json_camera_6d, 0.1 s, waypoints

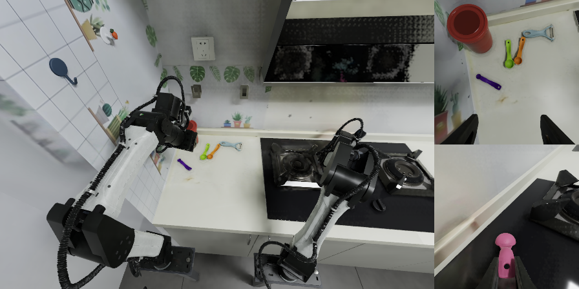R 602 13 802, 79 -17 59, 52 69 -51, 18. L -116 -8 649, 19 17 97, 95 20 -23, 67. Camera 718, -4 -66 -75
{"right": {"position": [0.602, 0.013, 0.802], "rotation": [0.317, -0.708, -0.631, 0.523, 0.685, -0.507], "gripper": 0.018}, "left": {"position": [-0.116, -0.008, 0.649], "rotation": [0.233, -0.964, 0.125, 0.953, 0.200, -0.228], "gripper": 0.067}}

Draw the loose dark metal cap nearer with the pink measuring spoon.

{"right": {"position": [0.562, 0.023, 0.769], "rotation": [0.238, -0.759, -0.605, 0.558, 0.617, -0.555], "gripper": 0.000}, "left": {"position": [-0.115, -0.009, 0.648], "rotation": [0.234, -0.964, 0.126, 0.952, 0.200, -0.233], "gripper": 0.067}}
